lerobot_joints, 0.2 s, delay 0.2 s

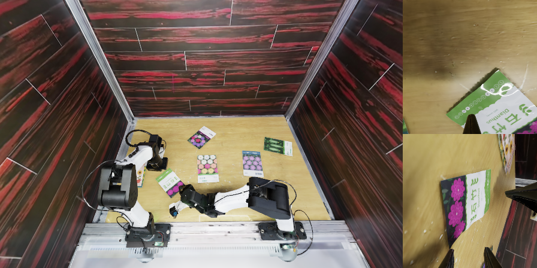R joints 77 115 58 18 27 -69, 182 159 55, 59 58 -56, 41 38 83, 32. L joints -4 95 59 -48 1 0, 299 284 54, 9 -2 -100, -6 -100 1, 0. Camera -126 50 892, 63 1 -78, -1 -100 -2
{"right_j1.pos": 76.7, "right_j2.pos": 115.1, "right_j3.pos": 58.4, "right_j4.pos": 18.3, "right_j5.pos": 26.5, "right_j6.pos": -69.2, "right_grip.pos": 34, "left_j1.pos": -4.1, "left_j2.pos": 94.7, "left_j3.pos": 58.8, "left_j4.pos": -48.1, "left_j5.pos": 0.8, "left_j6.pos": -0.2, "left_grip.pos": 0}

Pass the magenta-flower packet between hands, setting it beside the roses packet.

{"right_j1.pos": 76.9, "right_j2.pos": 116.7, "right_j3.pos": 57.7, "right_j4.pos": 21.2, "right_j5.pos": 27.7, "right_j6.pos": -70.1, "right_grip.pos": 36, "left_j1.pos": -3.9, "left_j2.pos": 95.7, "left_j3.pos": 57.3, "left_j4.pos": -46.4, "left_j5.pos": 0.4, "left_j6.pos": 1.5, "left_grip.pos": 0}
